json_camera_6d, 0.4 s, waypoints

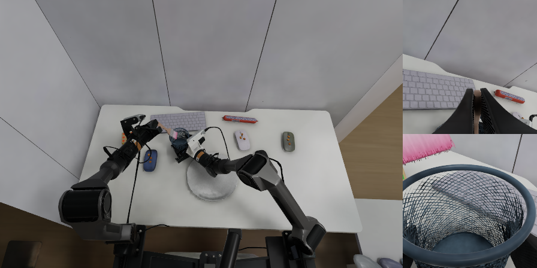R -97 35 1112, -68 -46 57, 71 -61 36, 80. L -186 -44 947, 37 -59 71, 81 -16 -56, 5. Camera 1029, 0 -50 -86
{"right": {"position": [-0.097, 0.035, 1.112], "rotation": [-0.182, -0.650, -0.738, 0.707, -0.608, 0.362], "gripper": 0.080}, "left": {"position": [-0.186, -0.044, 0.947], "rotation": [-0.449, -0.789, -0.420, 0.812, -0.165, -0.559], "gripper": 0.005}}

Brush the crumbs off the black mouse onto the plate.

{"right": {"position": [-0.090, 0.039, 1.107], "rotation": [-0.185, -0.648, -0.739, 0.707, -0.610, 0.359], "gripper": 0.097}, "left": {"position": [-0.193, -0.004, 0.927], "rotation": [-0.276, -0.881, -0.384, 0.780, 0.028, -0.625], "gripper": 0.000}}
